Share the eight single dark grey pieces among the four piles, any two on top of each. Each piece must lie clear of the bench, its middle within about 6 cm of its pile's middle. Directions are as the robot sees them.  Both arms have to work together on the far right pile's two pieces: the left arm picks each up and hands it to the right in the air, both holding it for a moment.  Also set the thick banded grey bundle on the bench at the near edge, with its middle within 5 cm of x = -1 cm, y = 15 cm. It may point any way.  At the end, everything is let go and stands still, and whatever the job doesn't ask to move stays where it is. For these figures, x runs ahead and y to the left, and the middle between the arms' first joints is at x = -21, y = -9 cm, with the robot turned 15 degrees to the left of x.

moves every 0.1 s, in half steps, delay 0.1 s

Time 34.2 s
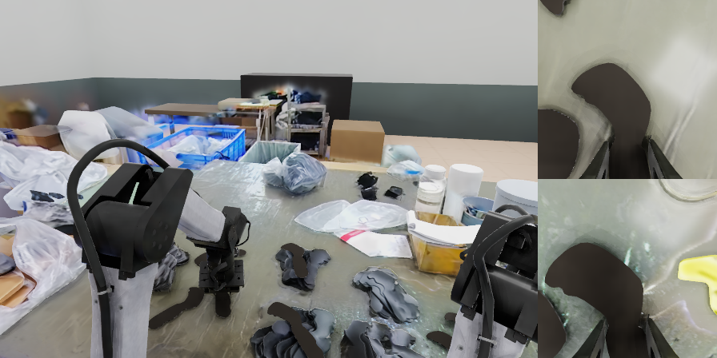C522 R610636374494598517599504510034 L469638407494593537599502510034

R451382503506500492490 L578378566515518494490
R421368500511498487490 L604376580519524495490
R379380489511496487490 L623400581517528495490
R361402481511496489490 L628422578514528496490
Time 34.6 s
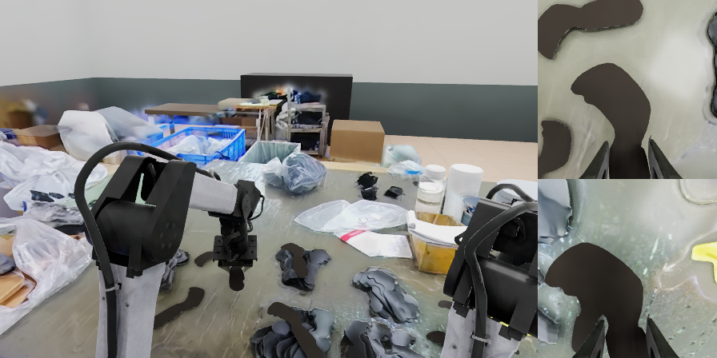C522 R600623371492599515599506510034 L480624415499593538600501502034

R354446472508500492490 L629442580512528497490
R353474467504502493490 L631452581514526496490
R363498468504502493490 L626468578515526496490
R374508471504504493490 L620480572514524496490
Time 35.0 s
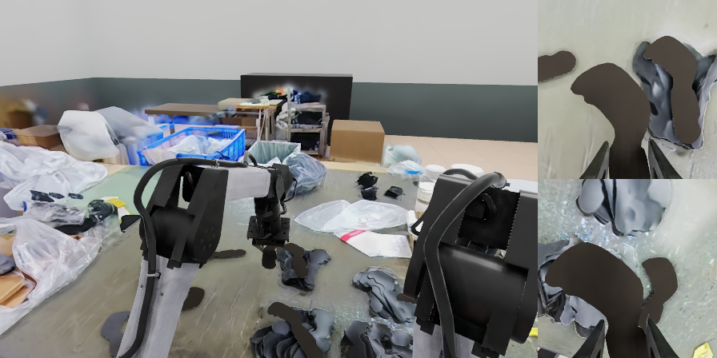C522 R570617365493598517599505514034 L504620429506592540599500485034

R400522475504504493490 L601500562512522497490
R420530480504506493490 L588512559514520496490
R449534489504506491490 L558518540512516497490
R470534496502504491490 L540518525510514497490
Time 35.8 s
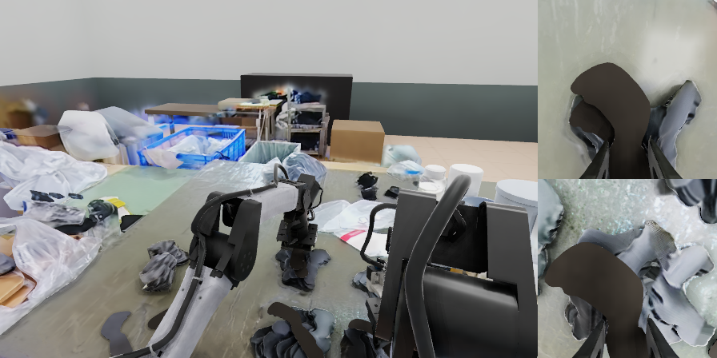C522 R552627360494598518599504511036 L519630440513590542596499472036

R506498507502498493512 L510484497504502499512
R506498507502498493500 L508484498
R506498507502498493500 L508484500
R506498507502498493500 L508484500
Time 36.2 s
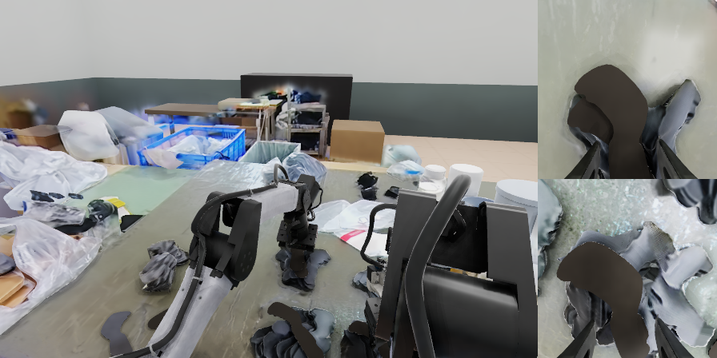C522 R553628361495598518599503511050 L520631440514590542596499472050

R503498505502498493500 L508484500
L506484500
L504484501
L501484502
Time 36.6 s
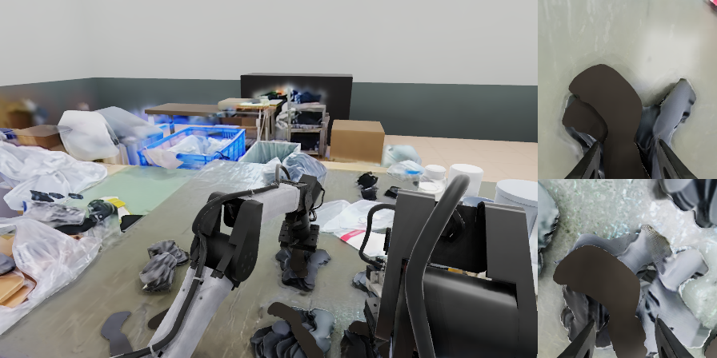C522 R553628361497598519599501512050 L521631440514590542596498471050

L499486502
R501496502 L499486502
R501496502 L499486502
R501496502 L499484502
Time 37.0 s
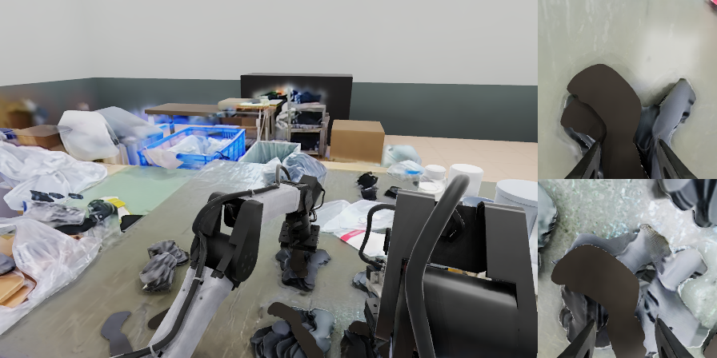C522 R553628361497598519599500512050 L521631440514590542596498471050

L499484502
L499484502
L499486502
L499490502
L498496501
hold
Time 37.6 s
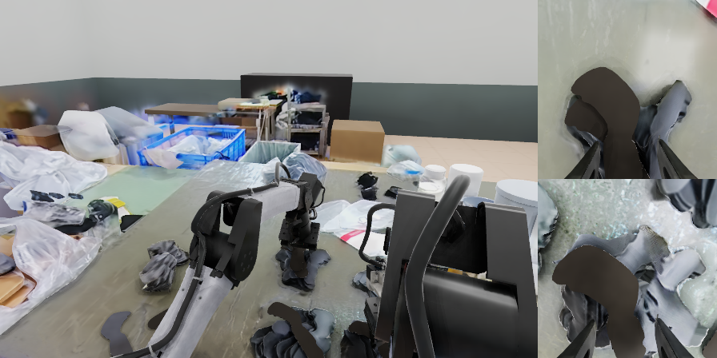C522 R553627361498598519599500512050 L521629440515589543596498471050

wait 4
R502484508 L498484501
R504470515 L500468500
R506428515 L495420505508500498500
R507392517 L494378518518500491500
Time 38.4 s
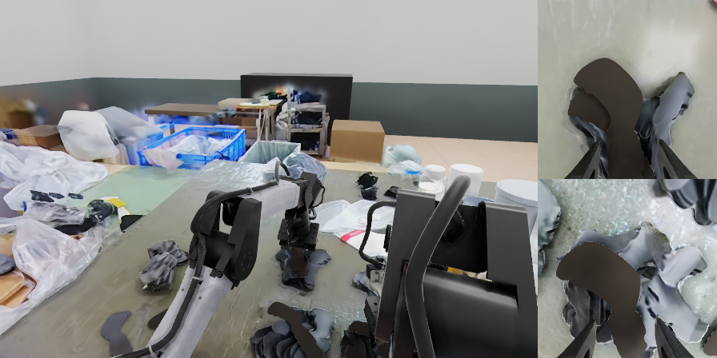C522 R553625361497599517599501512050 L520627438513590541596499471050

R552418507506508498500 L439402520513524494500
R596456504509518496500 L387428528510546497500
R627510493504526499500 L338478530508564498510
R634544491499526502500 L327524525506574500510
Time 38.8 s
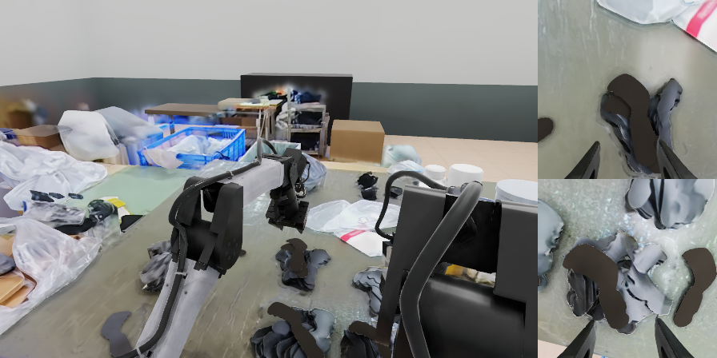C522 R564614360501598520600499502050 L504610443521586547591500459055

R622564501497522505506 L345556510504586499511
R611564504499520504506 L371560503507596494507
R587556508501516502500 L398554504509594487500
R571550510501514504500 L410566505509588485500
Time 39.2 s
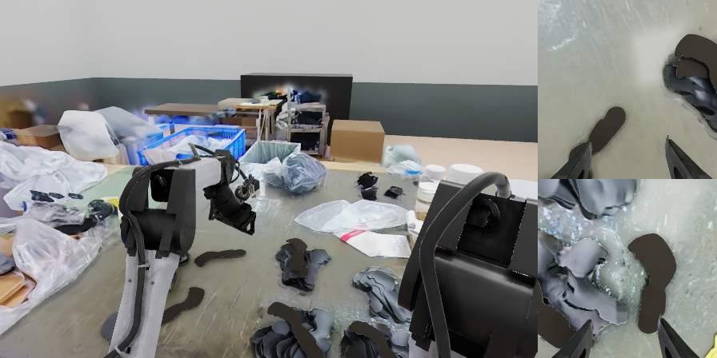C522 R582625360503598519599499489055 L473615445535586537572501430065

R548540510501510504500 L443582517509576485500
R536534511501508504500 L465586524510566485500
R523520508501506504500 L491568521510550485500
R518512506 L506552515509536487500
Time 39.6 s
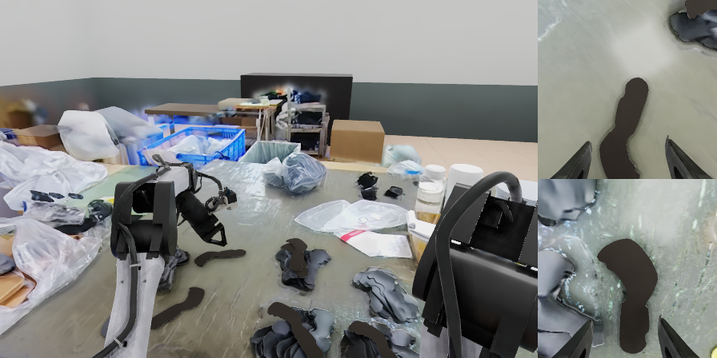C522 R587629361503598519599499486055 L462625447546585527550500413065

R516508504 L512534507505522488500
R516506504 L512526505503512489500
R516508504 L509528504499506490500
R511506503 L507530502497504490500
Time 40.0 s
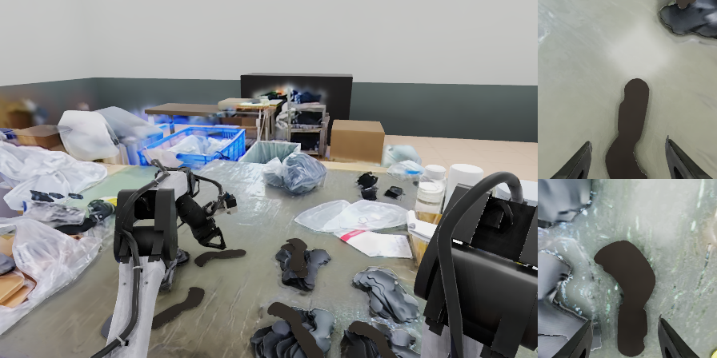C522 R588630361503598519599500485055 L463627448550583525540504408065

R505504503 L506530500496504491500
L506530500495504489500
L504530501494502491500
L502522499495500495500
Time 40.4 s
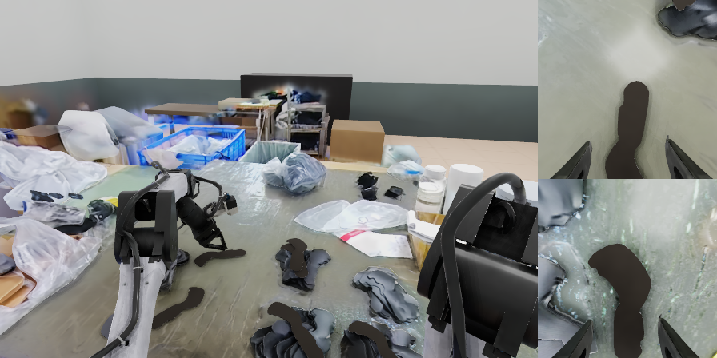C522 R589630362502598519599501484055 L464630448553581523539501408065

L500504500
L501492502
L501492502
L499494502
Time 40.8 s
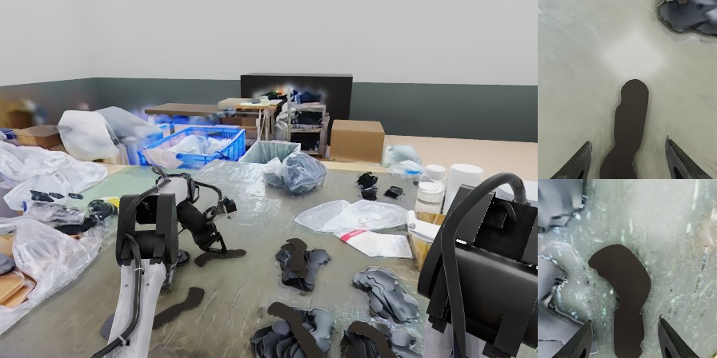C522 R589630362502598519599501484055 L464631448554581523538500408065

hold
hold
L499506498
L499506498
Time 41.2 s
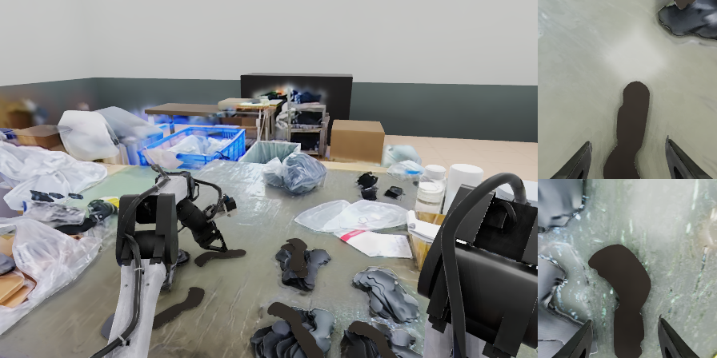C522 R589630362502598519599501484055 L464630448554581523539501408065

L499506496
L499506498
L499506498
L499506498
L499506498
L499506498
L499506498
L499506498
L499506498
L499504498
L499504498
R501510496 L495518497
R502522491500504500500 L493530496496498499500
R499530488 L492536492
R487540483 L494532491
R483544482495500503500 L496526493
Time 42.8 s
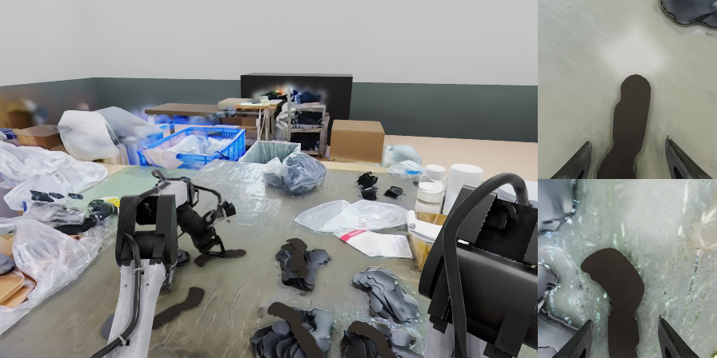C522 R590632362504598521598500482055 L463637447554582521539498408065

R486542485 L499508498
R500500500500500500500 L500500500500500500500
R500500500 L500500500500500500500
R502496501
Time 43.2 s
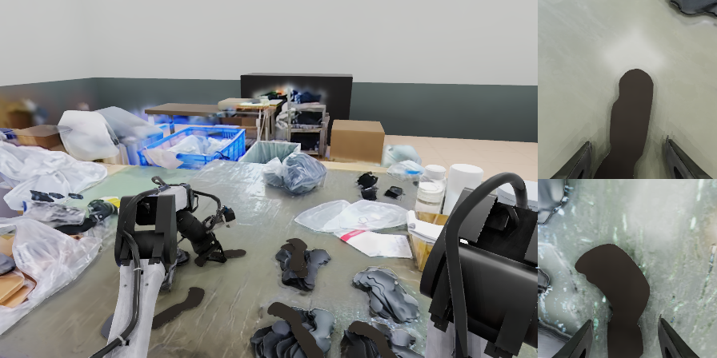C522 R590635361503598520598500482055 L463638447555581522539498408065

R503498503
R503498503
R498506501 L498500501
R493516498499500498500 L498502501
R493524496 L498504501
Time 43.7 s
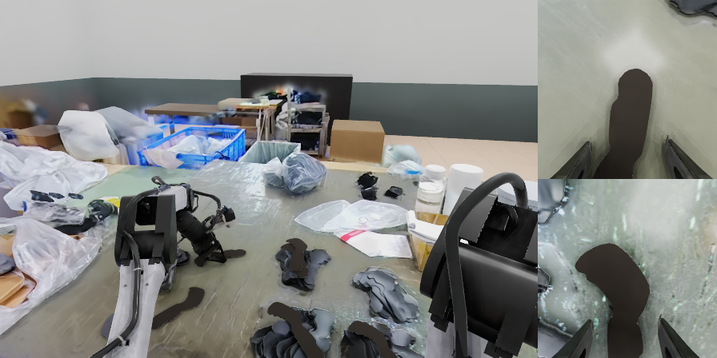C522 R590635362504598521598500482055 L463638447555581522539498408065

R487532491 L498506501
R487530489 L499508498
R486524487495500503500 L499508498
R487518489 L499508498
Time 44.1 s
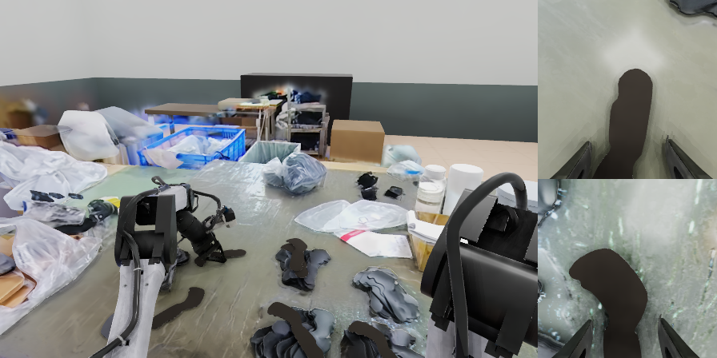C522 R591637362505598522598499482055 L463638447555581522539498408065

R487516491 L499508498
R487516491 L499506498
R487516491 L499506498
R490514492 L499506498
R495508495 L499506498
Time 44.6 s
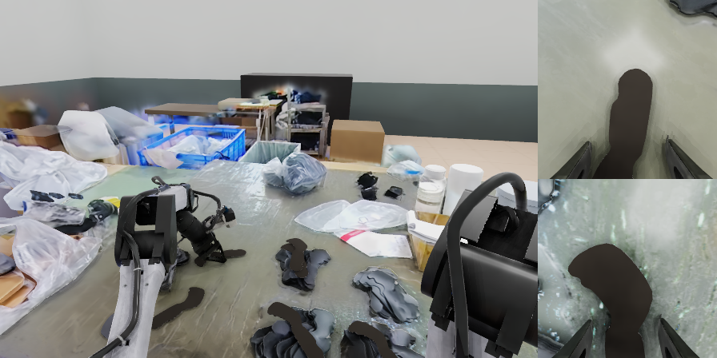C522 R590638361504598521598500482055 L463638447555581522539498408065

R497506495 L499506498
R497506495 L499506496
R497506495498500501465 L499506496498500501460
R497506495498500501465 L499506496498500501460
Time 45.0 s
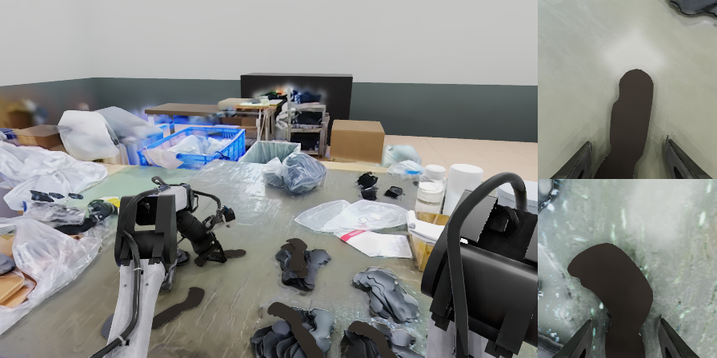C522 R590638361505598521598499481037 L463638448555581523539499408045

R492506494499498502484 L500506494496500501478
R493506496499498502488 L500504494496500501489
R492506494499498502488 L500504494496500501489
R492506494499498502488 L500504494496500501489
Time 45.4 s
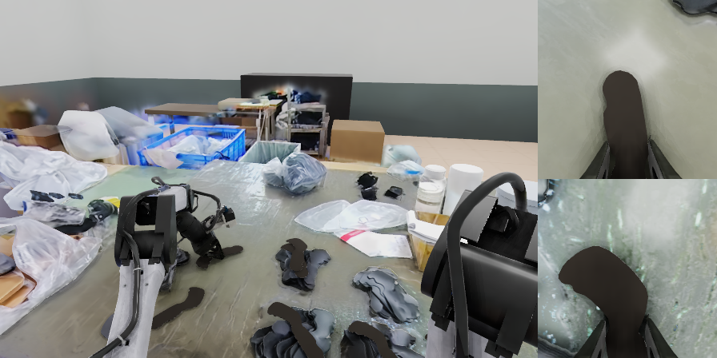C522 R590638361505598521598499481033 L463638448555581523539500408033

R492506494 L501504496
R491506496 L501504496
R491506496 L501504496
R492506494 L501504496
R493504496 L501504496
R492506494 L501504496
R492506494 L501504496
R492506494 L501504496
R497488503 L501488496
R503470510 L501470496
R507420511 L514430492500492500490
R513372519 L530390496508484500490
R464364522510496491490 L556366452509466502490
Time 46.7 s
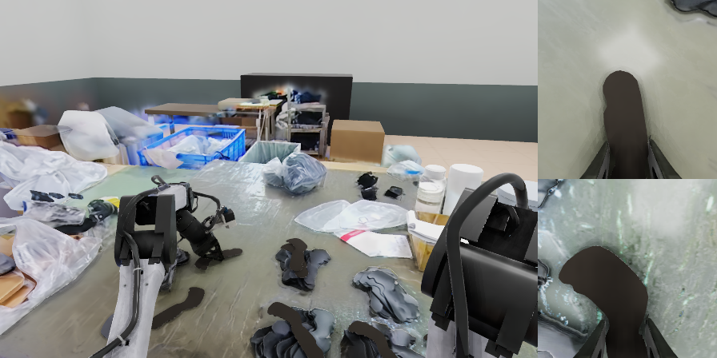C522 R588634359499599515598503481033 L463638444554582518542493409033

R410370520513492488490 L584342420515456500490
R359404515512488491490 L607340387514448498490
R342444505509490494490 L608360378514444496490
R360490494503494497490 L601400372507438494490
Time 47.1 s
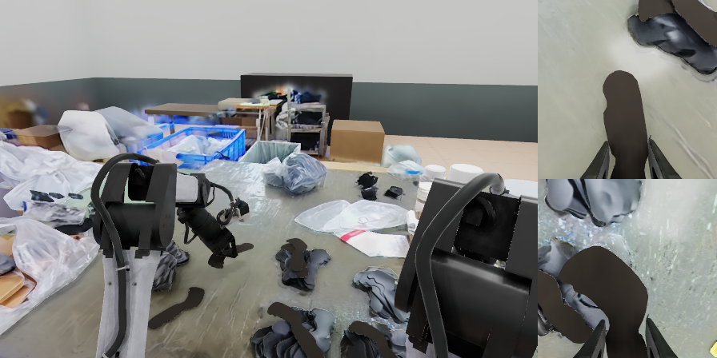C522 R569618361501598519599501489033 L478621426545583534560500420033

R383510496503498497490 L594430370503434495490
R428524501 L588446371503432495490
R459530503503502497490 L585450376507430496490
R487522506503504497490 L576462389511430495490
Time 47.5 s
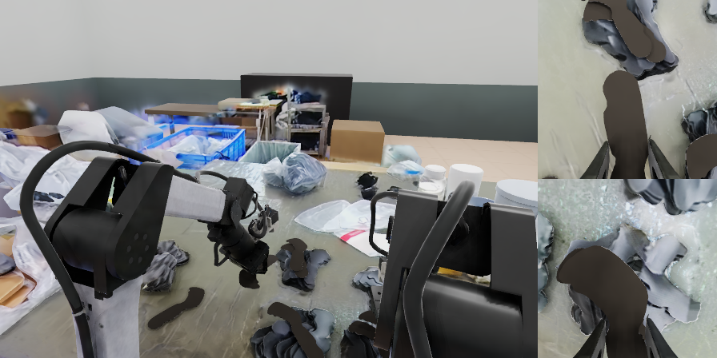C522 R554623360500598518600501492033 L494618402534585540577500436033

R496514509 L570474399515428494490
R498504509503500497517 L552494424514432492490
R495502505501498498517 L539506444516436490490
R495496503501498498511 L521512478516448490490
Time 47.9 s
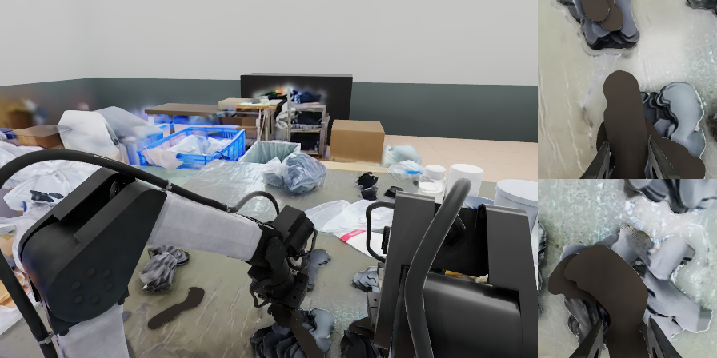C522 R554627361501598519599501490048 L508623380518586548592503460033

R495494505 L511522501514460490490
R495494505 L508520514512474491490
R495494505 L510510516509486494490
R497494505 L512490515509494494517
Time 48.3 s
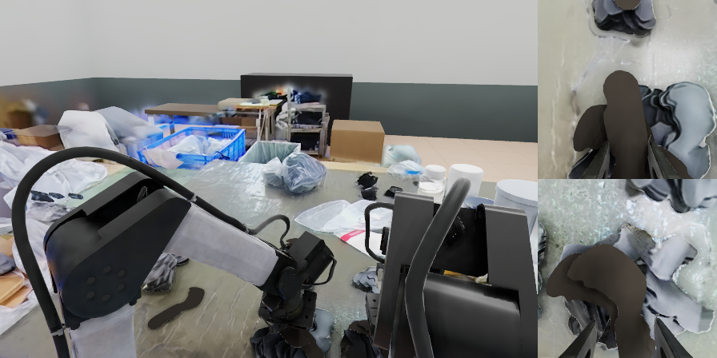C522 R553627361501598519600500491048 L508629379511583554597503476033

R499494504 L513484511507498494517
R501494502 L515480509507500494511
R501494502 L515478509507500494500
R501494502 L515478509507500494500
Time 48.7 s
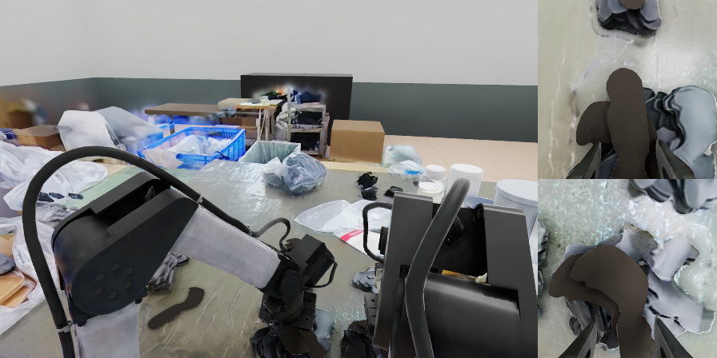C522 R553627361502598519600500491048 L508630380510584554597503477048

R501494502 L515478509507500494500
R501494502 L515478509507500494500
R501494502 L512480507505500495500
R501494502 L510480508505500495500
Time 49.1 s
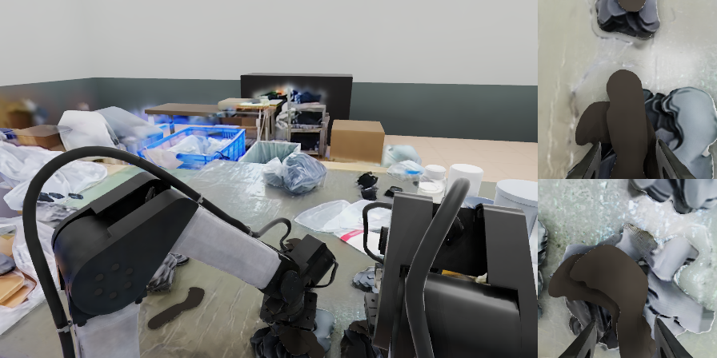C522 R553627361502598519600500491048 L509630380510583555597503477048

R501496502 L510482508505500495500
L510482508505500495500
L508484506
L507484504
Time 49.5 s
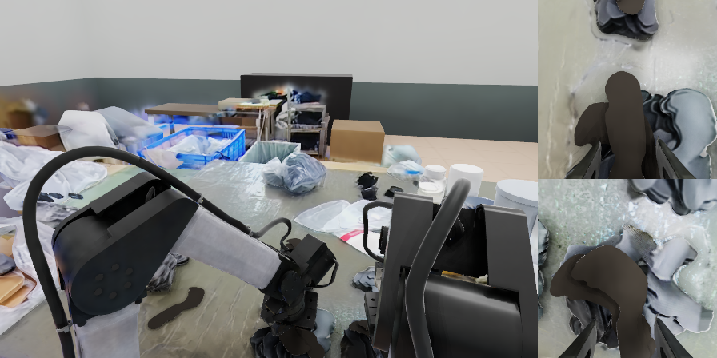C522 R553626361502598520600500491048 L509629380511582556597503477048

L505486505
L505490503
L501496502
hold
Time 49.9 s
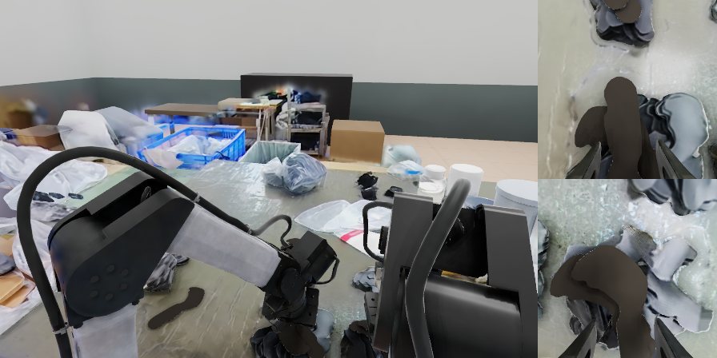C522 R553626361502598520600500491048 L510627381512581557597501477048

hold
L505484505
L509470512
L498432509
L482404501
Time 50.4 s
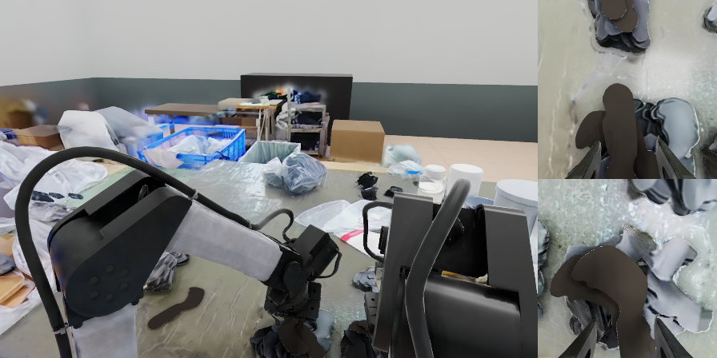C522 R553626361502598520600500491048 L511624382512581557597501477048

L427414484499486498500
L380438476501472498500
L340482466498460501508
L321522458493454506508
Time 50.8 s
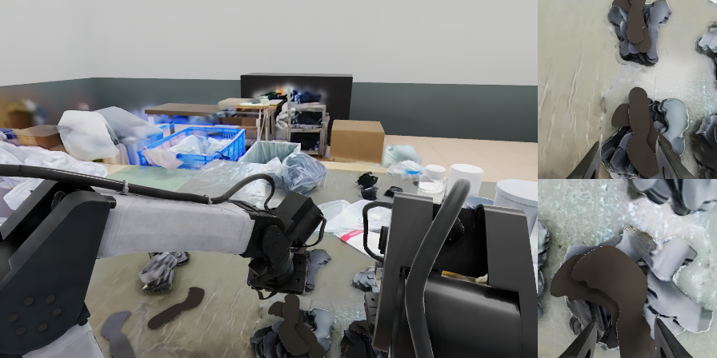C522 R553626361502598520600500491048 L500606379510579560599498485050

L321546456490452509509
L325550455490454509505
L329556454491454506507
L332560451489456507505
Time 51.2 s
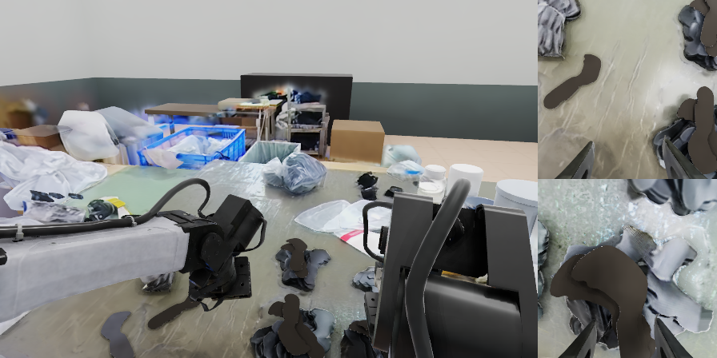C522 R553626361502598520600500491048 L468607374492578562599497516062

L338570450487458507505
L347578447485462506500
L369586452482470503500
L391590456482476501500
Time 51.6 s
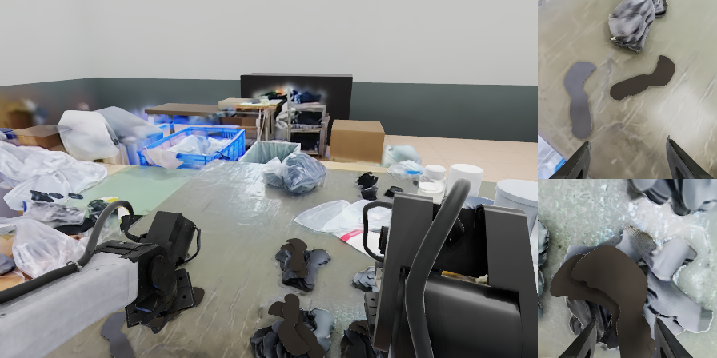C522 R553626361502598520600500491048 L443612369475577558590497543067

L424594462481486499500
L450596466481490499500
L477586475482498496500
L490578480482500496500
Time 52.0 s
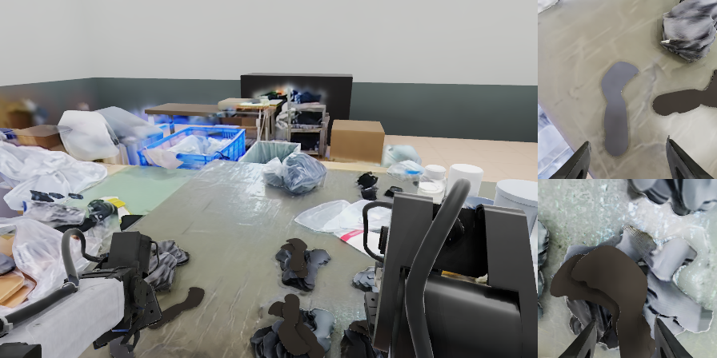C522 R553626361502598520600500491048 L428621367465577554583498556067

L501560479482504496500
L504550476482504494500
L504544474484504496500
L506542476484504496500
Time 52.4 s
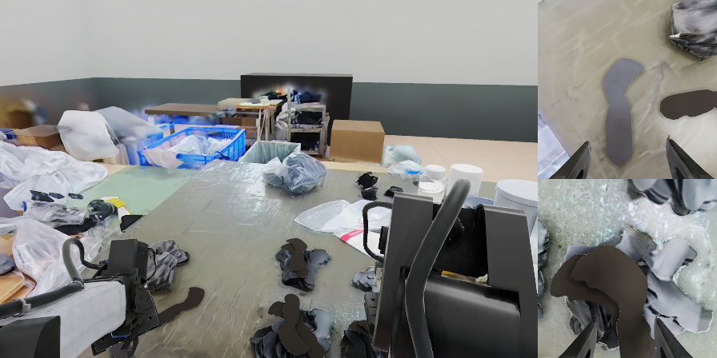C522 R553626361502598520600500491048 L426624367465577553583499556067

L506542476486504495500
L506542476486504495500
L506532482489502497500
L504518491493502498500
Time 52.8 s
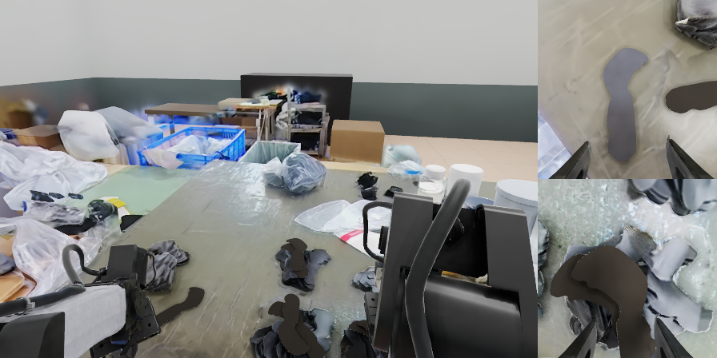C522 R553626361502598520600500491048 L427628365466580550583500556067

L501508496
L501504498
hold
hold
